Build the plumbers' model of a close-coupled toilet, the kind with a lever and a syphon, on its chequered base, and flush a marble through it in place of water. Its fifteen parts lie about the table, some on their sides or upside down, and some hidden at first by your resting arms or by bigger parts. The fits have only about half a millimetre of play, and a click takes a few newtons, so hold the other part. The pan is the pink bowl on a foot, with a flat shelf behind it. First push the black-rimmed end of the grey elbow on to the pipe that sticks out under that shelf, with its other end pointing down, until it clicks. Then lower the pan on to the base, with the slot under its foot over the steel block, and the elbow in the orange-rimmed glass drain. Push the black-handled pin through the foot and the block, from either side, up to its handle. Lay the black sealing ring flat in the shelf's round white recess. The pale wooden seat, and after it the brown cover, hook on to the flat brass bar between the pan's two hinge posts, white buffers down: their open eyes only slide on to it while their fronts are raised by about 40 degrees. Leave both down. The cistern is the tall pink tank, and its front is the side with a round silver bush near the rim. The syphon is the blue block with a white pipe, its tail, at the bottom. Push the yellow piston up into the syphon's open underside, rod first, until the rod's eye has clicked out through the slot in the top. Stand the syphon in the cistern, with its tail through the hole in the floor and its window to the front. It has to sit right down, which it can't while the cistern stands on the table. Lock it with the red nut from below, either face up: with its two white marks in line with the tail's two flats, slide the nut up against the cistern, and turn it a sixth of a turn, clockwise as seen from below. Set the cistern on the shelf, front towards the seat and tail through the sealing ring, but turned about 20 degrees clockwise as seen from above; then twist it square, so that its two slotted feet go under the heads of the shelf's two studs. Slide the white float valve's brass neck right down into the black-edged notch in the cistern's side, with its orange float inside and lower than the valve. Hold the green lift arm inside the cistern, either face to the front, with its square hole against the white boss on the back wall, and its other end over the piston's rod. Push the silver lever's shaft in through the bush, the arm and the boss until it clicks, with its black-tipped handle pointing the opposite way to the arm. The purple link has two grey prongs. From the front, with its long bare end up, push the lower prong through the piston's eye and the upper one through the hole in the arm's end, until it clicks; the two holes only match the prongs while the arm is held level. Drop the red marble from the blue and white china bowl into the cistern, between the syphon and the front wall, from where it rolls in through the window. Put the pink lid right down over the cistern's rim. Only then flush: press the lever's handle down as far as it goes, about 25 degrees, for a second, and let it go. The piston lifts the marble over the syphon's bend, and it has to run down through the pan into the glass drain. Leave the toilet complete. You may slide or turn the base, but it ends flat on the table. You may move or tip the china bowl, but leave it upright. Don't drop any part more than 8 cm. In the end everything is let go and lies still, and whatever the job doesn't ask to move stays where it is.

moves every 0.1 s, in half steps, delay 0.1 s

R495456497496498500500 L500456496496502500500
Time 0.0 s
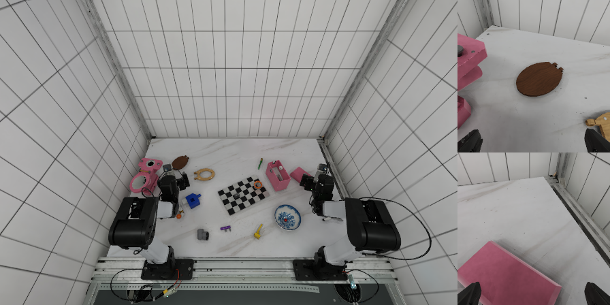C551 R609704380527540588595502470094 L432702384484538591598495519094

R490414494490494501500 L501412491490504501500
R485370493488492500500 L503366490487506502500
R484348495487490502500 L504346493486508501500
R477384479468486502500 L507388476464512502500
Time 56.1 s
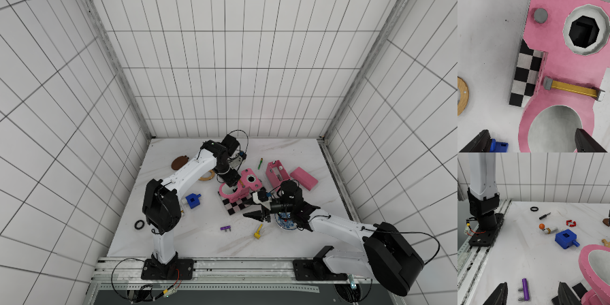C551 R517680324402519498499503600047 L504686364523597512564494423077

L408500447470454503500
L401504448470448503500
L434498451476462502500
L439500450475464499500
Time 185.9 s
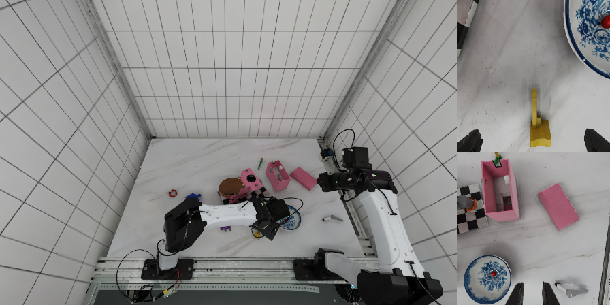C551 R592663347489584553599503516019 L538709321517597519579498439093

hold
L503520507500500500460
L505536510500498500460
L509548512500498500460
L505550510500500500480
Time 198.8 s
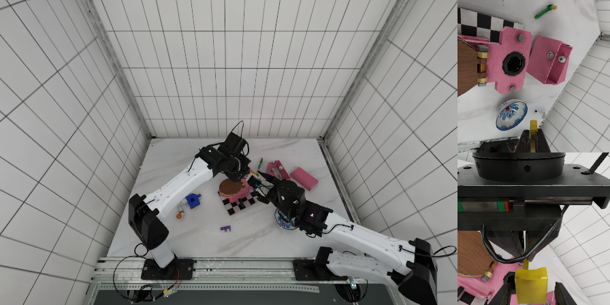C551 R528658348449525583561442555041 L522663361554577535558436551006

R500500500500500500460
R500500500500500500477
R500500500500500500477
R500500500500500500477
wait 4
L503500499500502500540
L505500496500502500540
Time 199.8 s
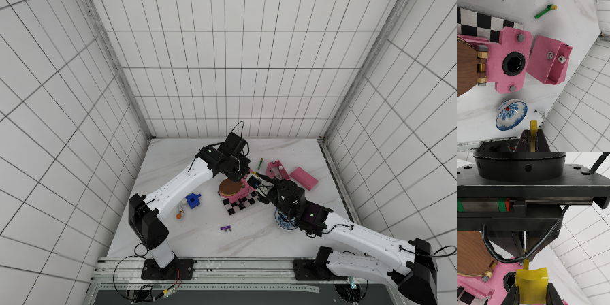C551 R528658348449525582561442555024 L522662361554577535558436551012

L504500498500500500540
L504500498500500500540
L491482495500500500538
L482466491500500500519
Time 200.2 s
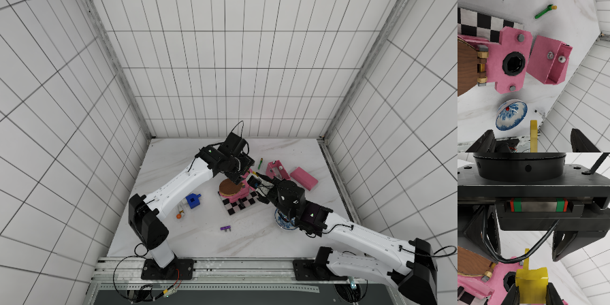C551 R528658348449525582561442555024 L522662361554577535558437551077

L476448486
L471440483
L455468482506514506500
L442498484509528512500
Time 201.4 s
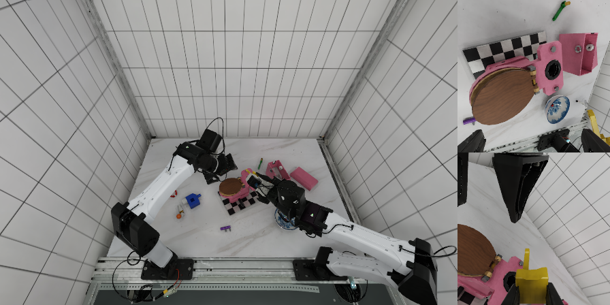C551 R528658348449525582561442555024 L501665359550583525582445517088

L439546482517558522500
L439548482517558522500
L439548482517560522500
L440550480517560522500
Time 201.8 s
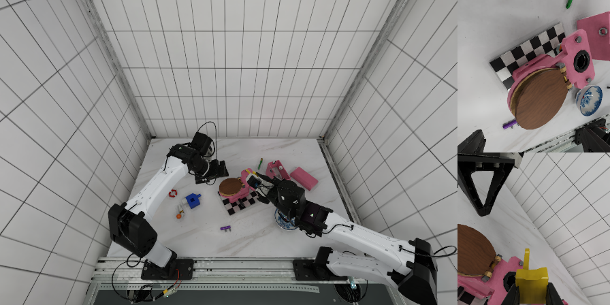C551 R528658348449525582561442555024 L491672358546587519589454494088

L440554480518560520500
L441556481518560520500
L442558484518560520500
L443558489521558520500
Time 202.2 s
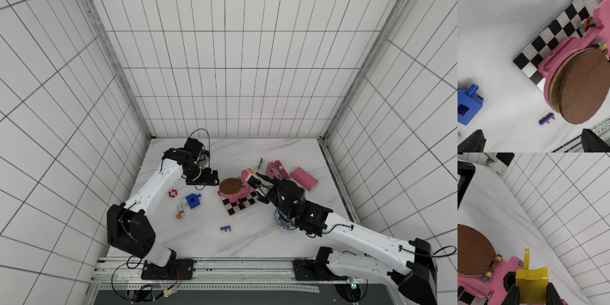C551 R528658348449525582561442555024 L481681356541590513588465469088

L441560493521558520500
L438562495523558521500
L438562498522558522500
L437564497523558523500
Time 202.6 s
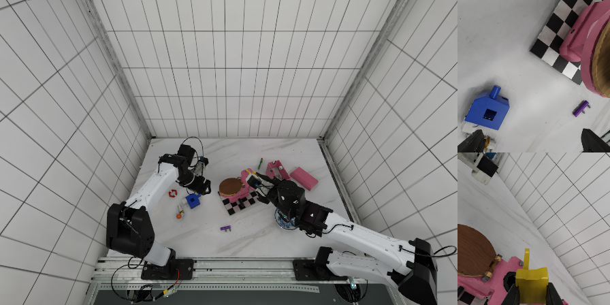C551 R528658348449525582561442555024 L473691354536593509580474446088

L441560497522556522500
L447554499521550520500
L457542502519544516500
L471528501514532511500
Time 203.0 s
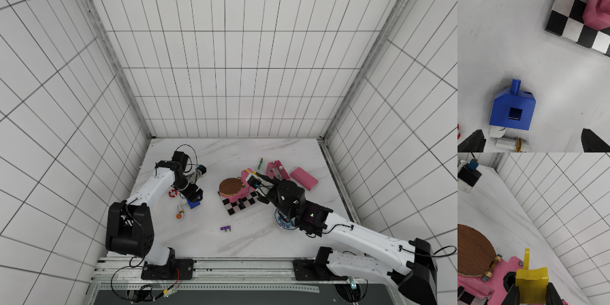C551 R528658348449525582561442555024 L464700353530595509568486428088

L477522500510526511500
L479522497508524510500
L476526493507520509500
L477526491505518508500
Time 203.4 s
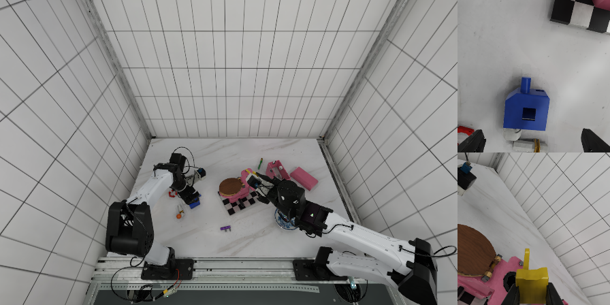C551 R528658348449525582561442555024 L461703354527596511559493420088

L480524490503516507500
L484520492503516507500
L484520492503516507500
L483522490503514507500
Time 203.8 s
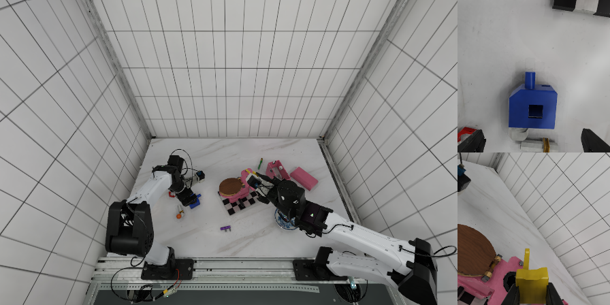C551 R528658348449525582561442555024 L458706354525596512554496416088

L487518490500510504500
L490514489498508503500
L496510491498506503500
L496510491
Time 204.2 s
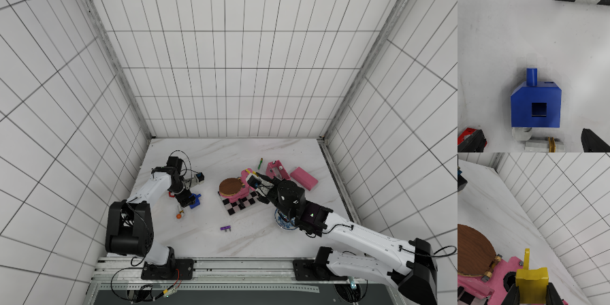C551 R528658348449525582561442555024 L457707353524596513551498414088

L496510491
L497508489
L497508489
L499508490
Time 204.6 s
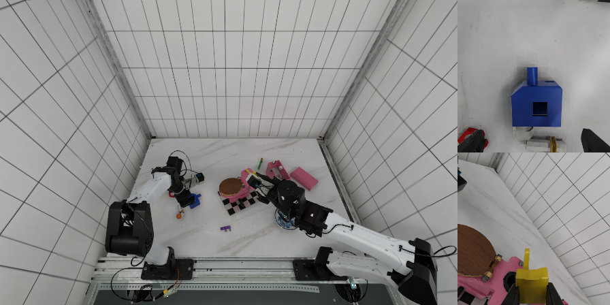C551 R528658348449525582561442555024 L456707353523596512550499413088

L500506493
L499502497
hold
hold
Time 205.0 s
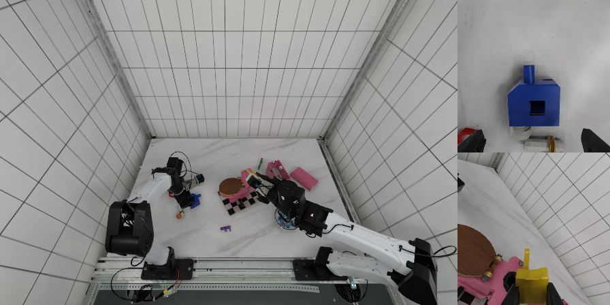C551 R528658348449525582561442555025 L456708352523597511549499413088

L504522500
L508538502
L510548503500502500500
L511546509
L511536516
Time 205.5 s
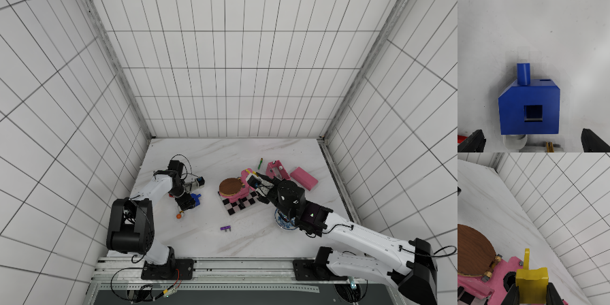C551 R528658348449525582561442555025 L456713351523597509549497413088

L512528519505500499500
L511524516
L509516512
L511516509
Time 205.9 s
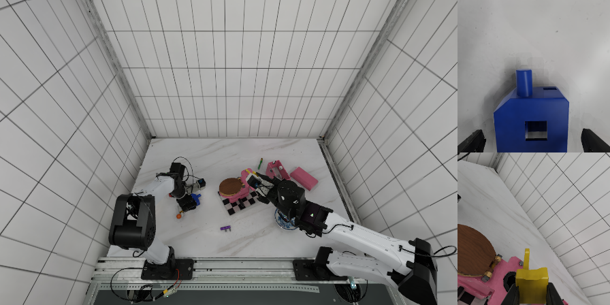C551 R528658348449525582561442555025 L457718352523597510549498413088

L509516508
L510520506
L510520506
L510514506
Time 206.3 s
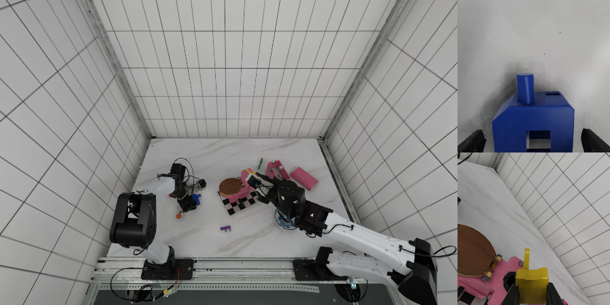C551 R528658348449525582561442555025 L457720353523597511548499412088

L509510505
L507506504
L506506501
L506506501
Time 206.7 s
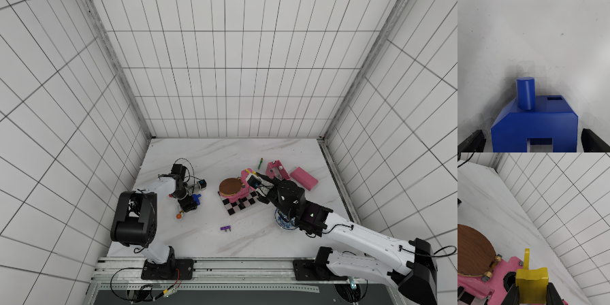C551 R528658348449525582561442555025 L457721353523597512548499412088

L507506500
L506504501
L504502500
hold
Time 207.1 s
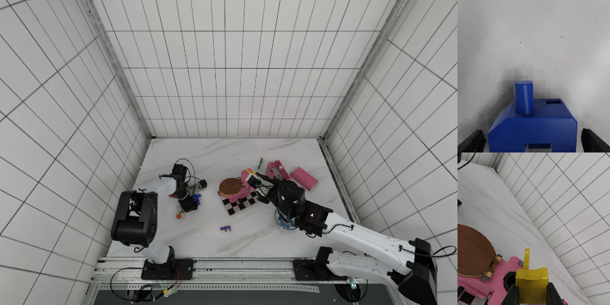C551 R528658348449525582561442555025 L458721353523597511549499413088

hold
hold
L500500500500502500460
L500500500500502500460
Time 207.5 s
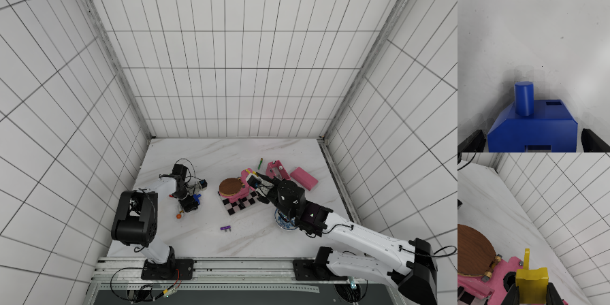C551 R528658348449525582561442555025 L458721353523597511549498413079

L500500500500502500460
L500500500500502500460
L500500500500500500460
L500500500500500500460
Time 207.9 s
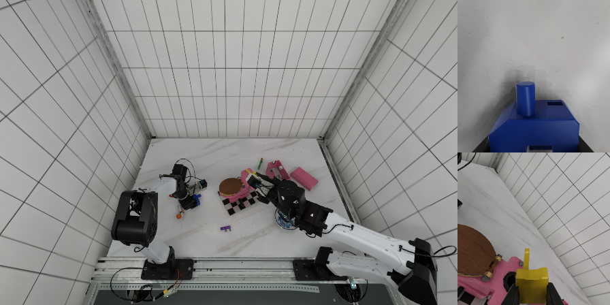C551 R528658348449525582561442555025 L458721353523597511549498413060

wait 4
R484502488506494490490 L502470497499494497490
R471504475511486478490 L503440495496488495490
R469504477512486477490 L505434496498488496490
R464504471516484470490 L509430496496476491490
R464506471520484463490 L513438489492464486490
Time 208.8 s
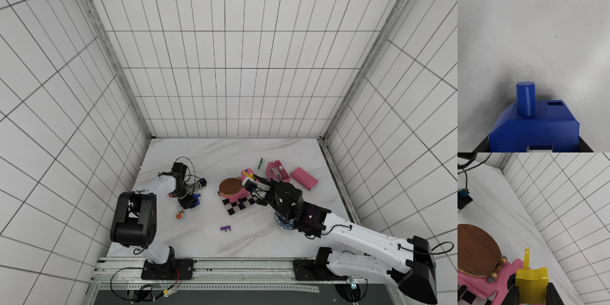C551 R525658346447526580554437556025 L458717353523597510552496415060

R458508465524480456490 L516446481485454482490
R456510464526480453490 L521444480485448479490
R459512464525480450490 L522442483485446479490
R459514464525480450490 L524438484486444477490
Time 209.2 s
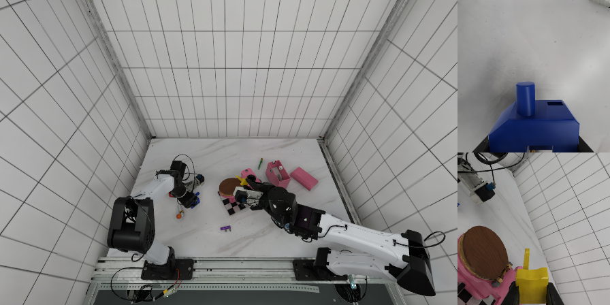C551 R518658341442527577536424554025 L459712350526596507568487428060

R461516465526480448490 L525438485486444477490
R462518466526480448490 L525440482484442476490
R463520464527480446490 L525440482484444476490
R462518463527480446490 L524440484484442476490
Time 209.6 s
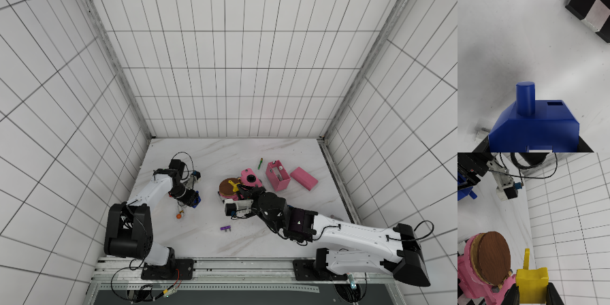C551 R511659336439530574514413547025 L461707348531595506583476449060

R462518463527480446490 L524440484484444476490
R463518464527480446490 L524440484486442477490
R463522464526480445490 L524440484486444477490
R466522463526480445490 L524438484486444477490
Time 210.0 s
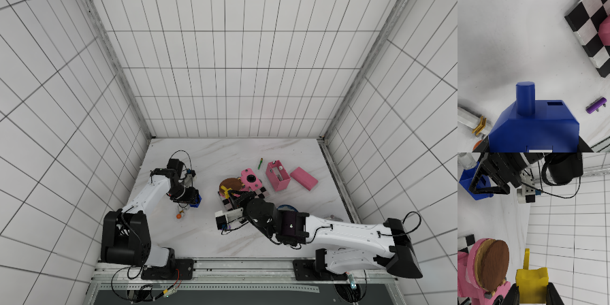C551 R504659330438534571490407536025 L463702345537593507591466475060

R464524462526478445490 L524438484484444476490
R467524462527478446490 L524440484484444476490
R467526462528478445490 L524440484484444476490
R467526462528478445490 L525440482484442476490
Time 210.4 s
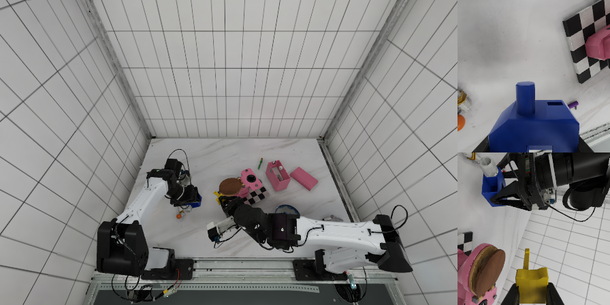C551 R497659325438539568468408523025 L465696342542590508591458503060

R466526463528478445490 L524440484484442476490
R467526462528478445490 L524440484484442476490
R471532483524484452490 L522440483484444476490
R477536500520488458490 L521442485485446479490
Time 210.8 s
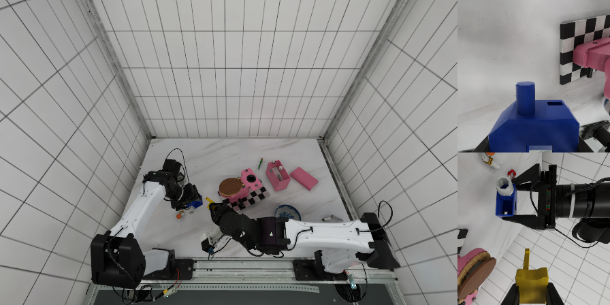C551 R489660320438544565448415508025 L467691339546588512582452531060

R489534510514494469490 L516450489490458482490
R499528506510496476490 L515452490490462482490
R505518503506498483490 L515456490491464483490
R507514504505500487490 L515456490493464484490
